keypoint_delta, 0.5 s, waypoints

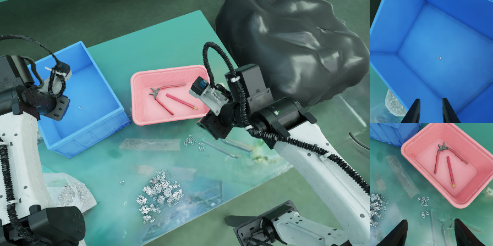R 57 541 248, -49 80 35, 59 0 81, 59. L -383 569 306, -20 85 48, 88 37 -28, 28. Camera 749, 0 92 38, 100 0 0

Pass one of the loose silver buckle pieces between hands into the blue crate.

R500500500498501496503501503 L503479492493495507501497504
